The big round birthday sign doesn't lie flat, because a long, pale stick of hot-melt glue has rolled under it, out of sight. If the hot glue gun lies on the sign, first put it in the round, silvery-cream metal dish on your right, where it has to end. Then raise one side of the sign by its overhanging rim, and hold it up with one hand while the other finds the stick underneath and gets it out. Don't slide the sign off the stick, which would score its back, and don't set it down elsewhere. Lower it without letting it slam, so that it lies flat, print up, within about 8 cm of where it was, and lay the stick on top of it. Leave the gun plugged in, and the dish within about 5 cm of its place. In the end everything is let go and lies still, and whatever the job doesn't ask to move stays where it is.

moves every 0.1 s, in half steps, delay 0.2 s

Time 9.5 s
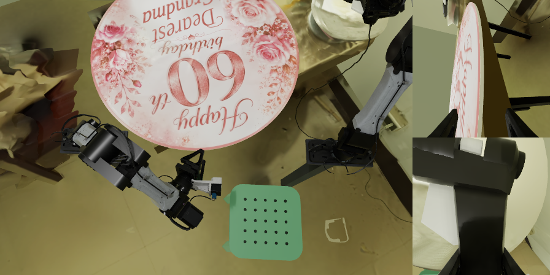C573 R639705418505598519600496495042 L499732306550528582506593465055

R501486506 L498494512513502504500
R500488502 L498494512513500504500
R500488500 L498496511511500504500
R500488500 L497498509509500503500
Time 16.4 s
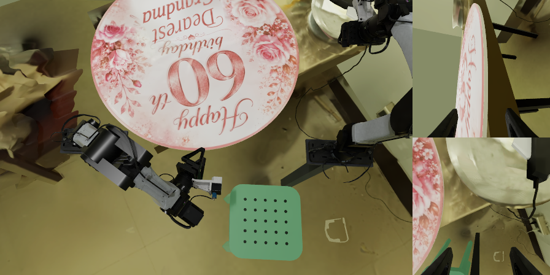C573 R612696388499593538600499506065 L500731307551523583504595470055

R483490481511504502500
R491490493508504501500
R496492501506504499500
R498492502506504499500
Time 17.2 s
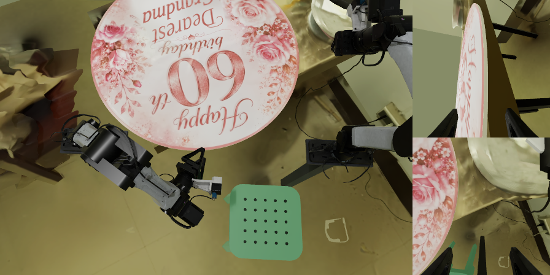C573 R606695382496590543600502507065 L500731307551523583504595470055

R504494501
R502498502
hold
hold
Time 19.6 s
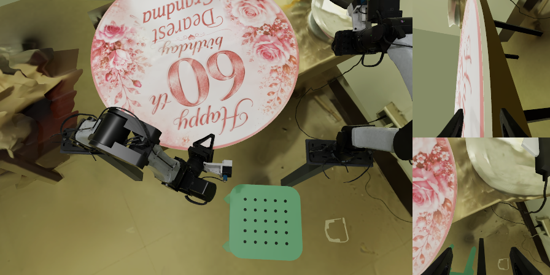C573 R606694382498589545600500505065 L508736321550524584503596471042

L500492498
L502490498
L504492497
L502496498
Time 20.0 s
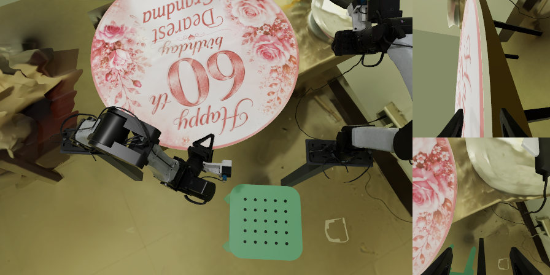C573 R606694382498589545600500505065 L507736321550524583502596471042

hold
hold
hold
L500500500500500500494
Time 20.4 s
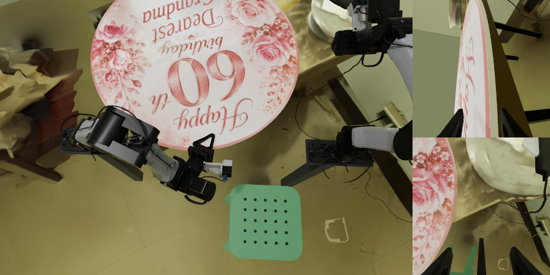C573 R606694382498589545600500505065 L508735321551524583504596471042

L500500500500500500494
L500500500500500500488
L500500500500500500488
L500500500500500500488
L498502500500500500488
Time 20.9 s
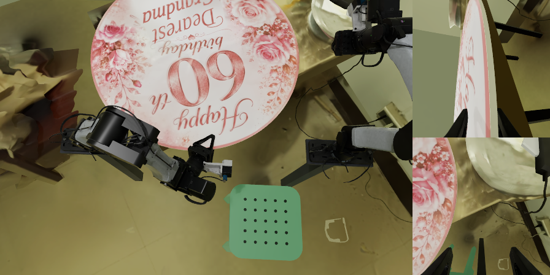C573 R606694382498589545600500505065 L508735321551524583504596471030

L500500500500500500488
L500500500500500500490
L500502500500500500490
L500504498496500499491
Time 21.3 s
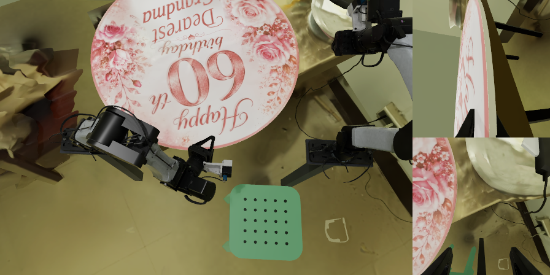C573 R606694382498589545600500505065 L508734321550523583503596472017

L502508498491500495492
L505512495489502494495
L507510495487502494495
L505498495487502494504
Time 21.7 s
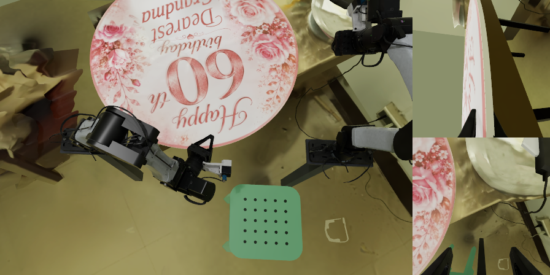C573 R606694382498589545600500505065 L507733321549520585501597477014

L507486495489502494500
L506458497489502494500
L508436497489502496500
L506398501489502496500
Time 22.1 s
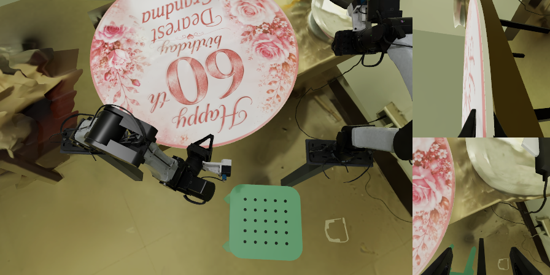C573 R606694382498589545600500505065 L507731322550520584502597476014

L509370505491502495500
L506354511
L506350513
L505348519503502506500
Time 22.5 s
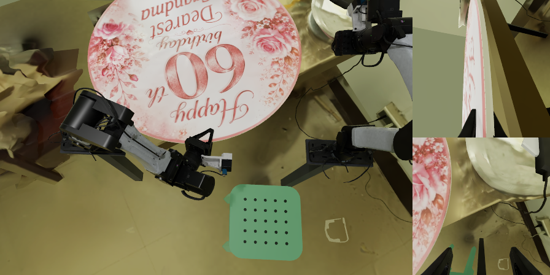C573 R606694382498589545600500505065 L506717323550524583505595469014

L504346524503502508500
L501342528501502508500
L497340533501502508500
L494340537501502508504
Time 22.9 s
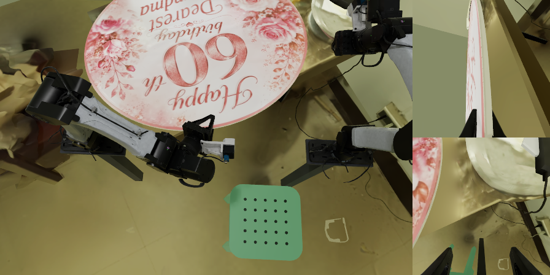C573 R606694382498589545600500505065 L507697326551529581508592462012

L491344542499502508500
L490346548497502509500
L487346553495504507504
L483348558493504507500
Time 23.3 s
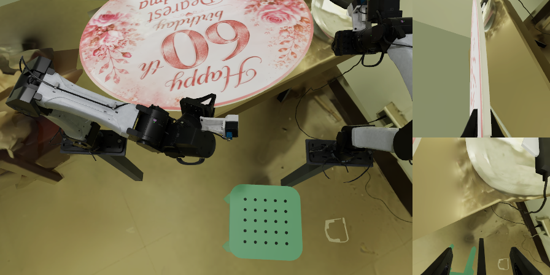C573 R606694382498589545600500505065 L507675332551535579509589455010

L480352560493504505500
L481366558493504505500
L481384554493506507500
L485410541498508511500
